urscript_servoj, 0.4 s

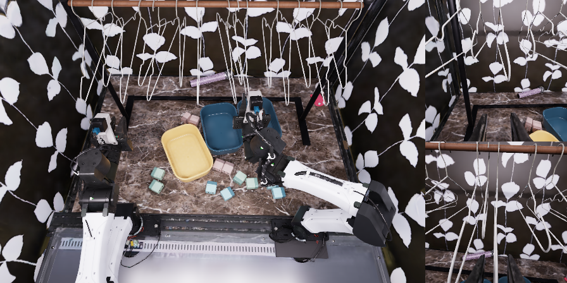R joints 55 70 48 37 49 -14, 308 -85 388, 98 8 17, 8 -100 3, 25. L joints 4 21 33 -9 3 0, 247 306 339, 100 0 3, 0 -100 0, 26. Camera -170 9 961, 49 1 -87, 3 -100 0
servoj([0.9606, 1.2197, 0.8454, 0.6504, 0.8601, -0.2395]) # right
rq_move(188) # right
servoj([0.0647, 0.3658, 0.5741, -0.1509, 0.0526, -0.0063]) # left
rq_move(184) # left

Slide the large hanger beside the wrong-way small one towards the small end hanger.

servoj([0.9594, 1.2215, 0.8632, 0.6385, 0.8471, -0.2232]) # right
rq_move(189) # right
servoj([0.0611, 0.3537, 0.5728, -0.1463, 0.0396, -0.0069]) # left
rq_move(183) # left
